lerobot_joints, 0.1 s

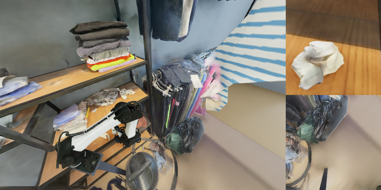R joints -13 76 98 -84 -6 -12, 271 -445 599, 47 0 -88, 1 -100 1, 94. L joints -45 171 60 -1 -61 -117, 242 368 60, 50 75 -44, 84 -54 4, 85. Camera -4 25 768, 71 23 -67, 21 -97 -11
{"right_j1.pos": -13.3, "right_j2.pos": 76.1, "right_j3.pos": 97.5, "right_j4.pos": -83.7, "right_j5.pos": -6.1, "right_j6.pos": -12.2, "right_grip.pos": 100, "left_j1.pos": -45.1, "left_j2.pos": 170.8, "left_j3.pos": 60.1, "left_j4.pos": -1.1, "left_j5.pos": -61.5, "left_j6.pos": -117.1, "left_grip.pos": 91}

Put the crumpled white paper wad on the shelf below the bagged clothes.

{"right_j1.pos": -13.3, "right_j2.pos": 76.1, "right_j3.pos": 97.5, "right_j4.pos": -83.7, "right_j5.pos": -6.1, "right_j6.pos": -12.2, "right_grip.pos": 100, "left_j1.pos": -45.1, "left_j2.pos": 169.7, "left_j3.pos": 58.8, "left_j4.pos": -4.4, "left_j5.pos": -59.4, "left_j6.pos": -118.8, "left_grip.pos": 91}
